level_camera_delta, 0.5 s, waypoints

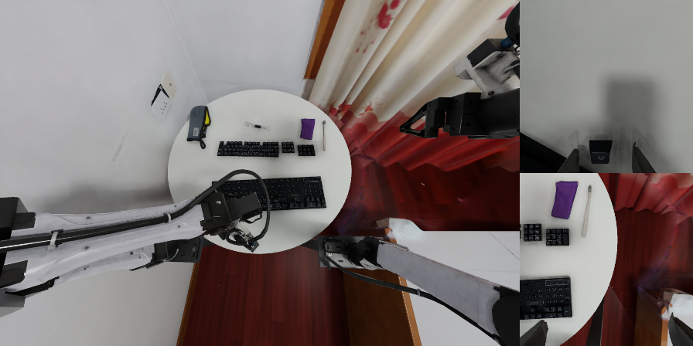R 355 257 209, 0 89 46, 100 1 -1, 92. L -101 553 40, -1 100 0, -68 -1 -73, 38. Camera 573, -1 92 38, 100 1 0

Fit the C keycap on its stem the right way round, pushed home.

R500500500 L500500500501500501472
